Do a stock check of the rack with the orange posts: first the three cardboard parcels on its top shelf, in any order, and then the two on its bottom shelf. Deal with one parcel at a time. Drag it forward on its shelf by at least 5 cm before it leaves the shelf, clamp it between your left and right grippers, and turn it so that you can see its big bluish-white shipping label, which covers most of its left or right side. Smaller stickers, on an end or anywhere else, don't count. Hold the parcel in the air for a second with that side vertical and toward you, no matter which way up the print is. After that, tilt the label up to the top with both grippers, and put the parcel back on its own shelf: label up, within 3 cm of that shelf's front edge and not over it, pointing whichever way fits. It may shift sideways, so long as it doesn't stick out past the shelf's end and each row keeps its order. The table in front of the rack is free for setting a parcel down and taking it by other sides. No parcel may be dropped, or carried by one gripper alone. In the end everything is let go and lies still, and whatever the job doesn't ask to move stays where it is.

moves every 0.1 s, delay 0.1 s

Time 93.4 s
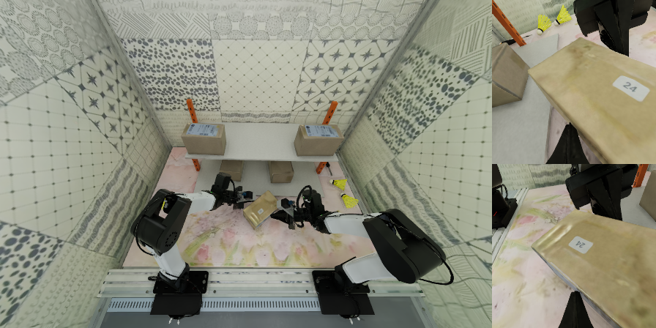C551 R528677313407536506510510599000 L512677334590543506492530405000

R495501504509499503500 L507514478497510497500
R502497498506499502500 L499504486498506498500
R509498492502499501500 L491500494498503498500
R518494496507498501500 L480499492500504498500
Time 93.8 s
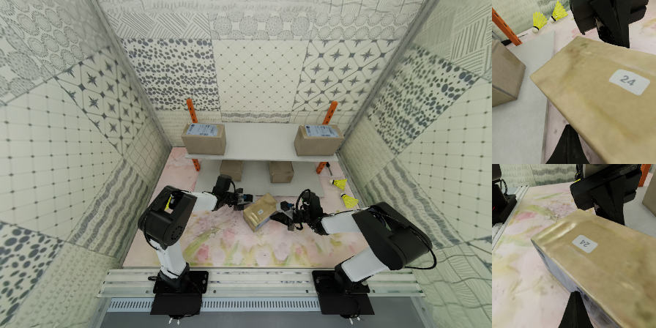C551 R528680313407535506509507599000 L512680334590543505489533406000

R526489501512496501500 L471499489503505498500
R531492506517494500500 L464499480508506498500
R533498506519491498500 L463496470512508498500
R529500508521490497500 L468493464515509498500
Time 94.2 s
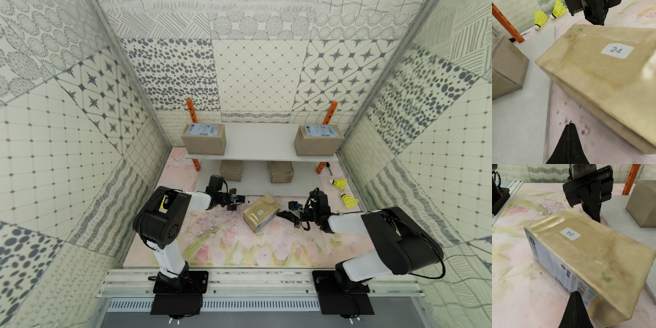C551 R537679317407534513511493599000 L502681334590542506488538408000

R526500507522489497500 L472492465517510498500
R520503504521488497500 L478494467519510498500
R517503504521488497500 L482496469520510497500
R512504506522489496500 L488498470519510498500
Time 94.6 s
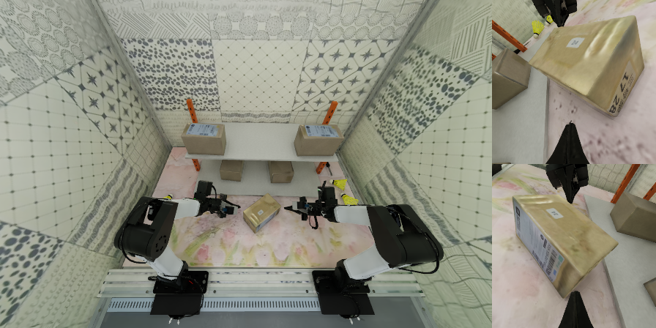C551 R547679325408536516503464593000 L492680326591541509482557420000

R509505509523491494500 L492498471518509498500
R501505510524491494500 L497500472518509499500
R497505511524491495500 L500503472519508500500
R492507514525492494500 L504505474519508500500
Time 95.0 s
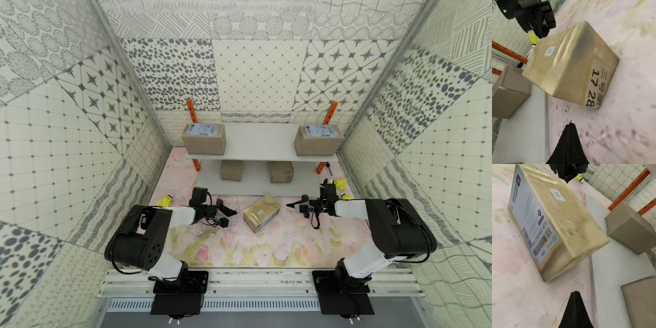C551 R549681329409537518494444583000 L489681320591540510477569432000

R490507517526493494500 L508506475519508500500
R485507518526493494500 L513505479520508500500
R483506517524493494500 L515505483519507500500
R486504514518495495500 L512503489515505500500
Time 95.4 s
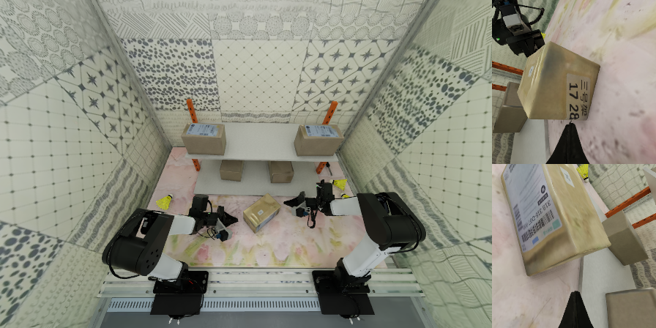C551 R546684333409536521485426566000 L491683313592538509472580447000

R487503512515496496500 L510503493513503500500
R488504509512497496500 L509504494510503501500
R488505507509497496500 L509506492507503501500
R489505506508498497500 L508507492505502501500
